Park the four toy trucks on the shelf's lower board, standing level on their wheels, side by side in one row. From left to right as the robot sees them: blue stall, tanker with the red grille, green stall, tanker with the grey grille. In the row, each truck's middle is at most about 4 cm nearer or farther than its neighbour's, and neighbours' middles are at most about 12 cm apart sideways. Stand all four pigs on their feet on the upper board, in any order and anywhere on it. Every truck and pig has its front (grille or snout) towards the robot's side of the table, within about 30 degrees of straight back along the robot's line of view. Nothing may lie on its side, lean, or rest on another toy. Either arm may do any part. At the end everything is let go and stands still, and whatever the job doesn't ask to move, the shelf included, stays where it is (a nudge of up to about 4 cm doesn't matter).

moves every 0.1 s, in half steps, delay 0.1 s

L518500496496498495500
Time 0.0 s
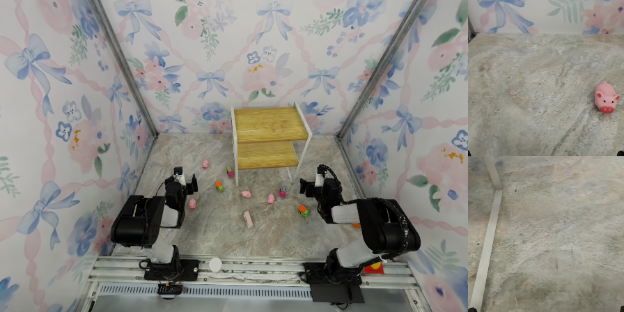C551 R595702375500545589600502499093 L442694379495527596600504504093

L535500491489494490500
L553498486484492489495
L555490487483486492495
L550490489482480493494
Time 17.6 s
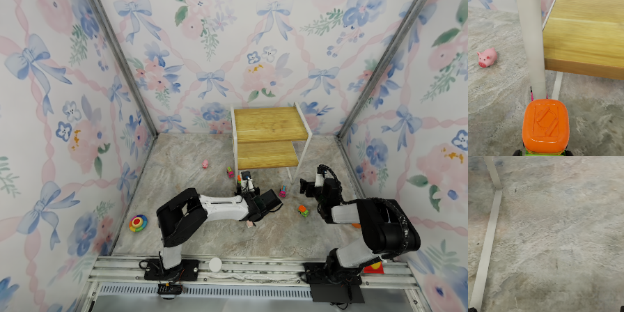C551 R595702375500545589600502499093 L510684362478537590597501523026

L576418499500534496500
L574426498500534496500
L571430497501534493500
L568432496501534493500
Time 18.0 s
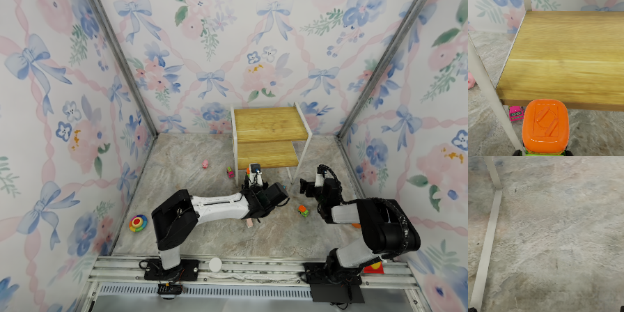C551 R595702375500545589600502499093 L518674363487536592599503512026

L564438496500532491500
L560438498501530488500
L555444496503526486500
L550450495503524486500
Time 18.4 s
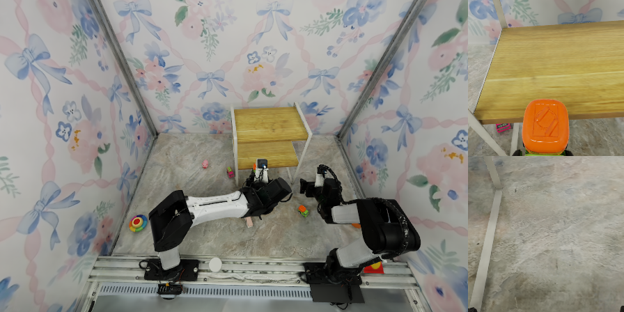C551 R595702375500545589600502499093 L524666363497536593600506501026

L543458494503520486500
L537464495502516484500
L533468494502514484500
L531468495503512481500
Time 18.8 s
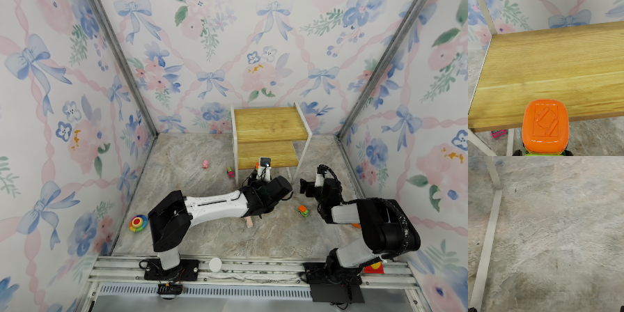C551 R595702375500545589600502499093 L527665363501536593600508496026

L530466493503510481500
L528468494503510481500
L524470496501508482500
L516480497501506487500
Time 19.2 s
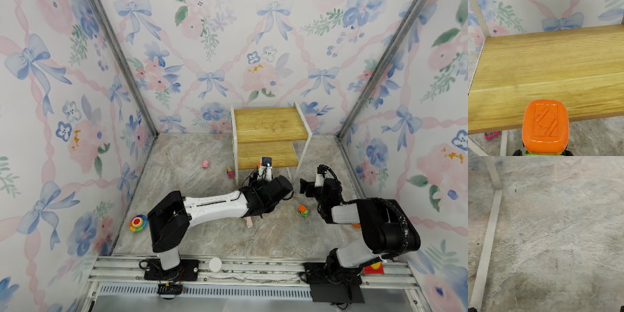C551 R595702375500545589600502499093 L529663363505536593600504493026

L509490500501504493500
hold
L500506500
L497508499
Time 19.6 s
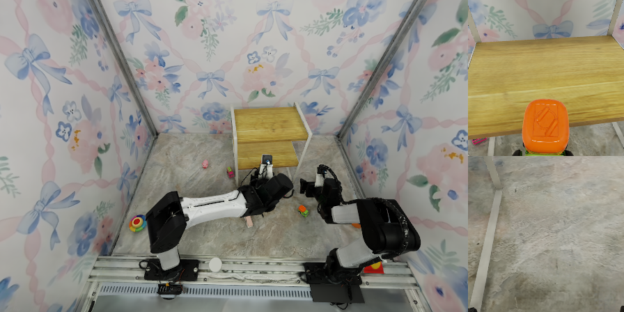C551 R595702375500545589600502499093 L531660363509534593600498491026

L496510500
L496510500
L496510500
L496510500
L496508500
L497506499
